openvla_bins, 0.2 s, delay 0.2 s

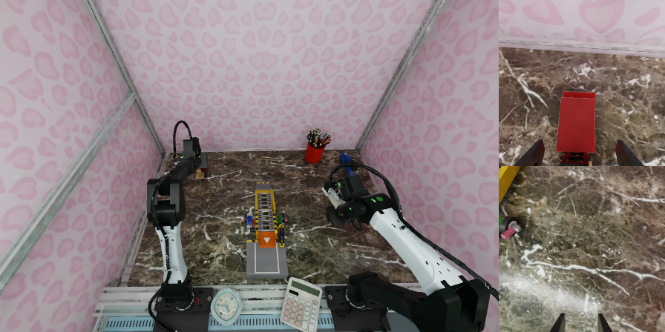R 312 188 784, -10 34 94, 94 -27 20, 28. L -258 -26 1055, -6 -7 100, 100 -8 5, 61. Camera 876, -2 -65 -76

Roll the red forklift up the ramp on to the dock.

128 128 128 128 128 128 77 128 128 128 128 128 128 172
